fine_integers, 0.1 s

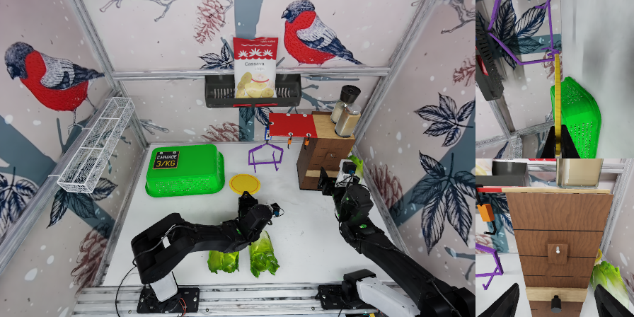R 352 -282 251, 99 -9 -7, -9 -100 0, 79. L 323 35 149, 97 3 -25, -25 7 -97, 5. Camera -130 67 884, 66 0 -75, -2 -100 -1
35236,-28151,25081,22523,-938,20969,7854,32304,3540,14945,-13508,14089,-10084,467

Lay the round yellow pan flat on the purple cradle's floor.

35230,-28153,25095,22519,-939,20975,7784,31323,665,16376,-13734,13306,-10731,0
